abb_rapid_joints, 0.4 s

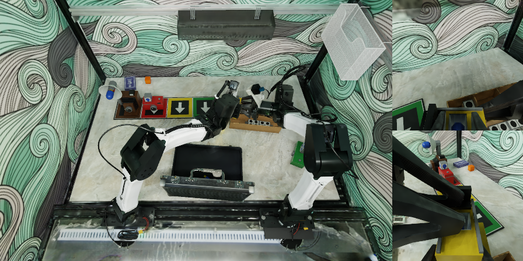R joints 2 105 61 13 -61 -28, 436 -141 169, 38 89 -24, 92 -40 -1, 34. L joints -50 117 88 11 -26 -9, 438 -112 208, 88 -39 -29, -40 -92 0, 23. Camera -136 26 888, 52 2 -85, 1 -100 -2
T_ROB_R: MoveAbsJ [2.0,104.6,60.8,12.9,-61.3,-27.6], vmax, fine, tool0;
T_ROB_R: g_MoveTo 34.4;
T_ROB_L: MoveAbsJ [-50.3,117.4,88.1,11.4,-26.1,-8.6], vmax, fine, tool0;
T_ROB_L: g_MoveTo 23.1;

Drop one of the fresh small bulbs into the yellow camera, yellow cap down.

T_ROB_R: g_MoveTo 18.0;
T_ROB_L: MoveAbsJ [-51.4,112.3,84.6,9.3,-27.2,-8.8], vmax, fine, tool0;
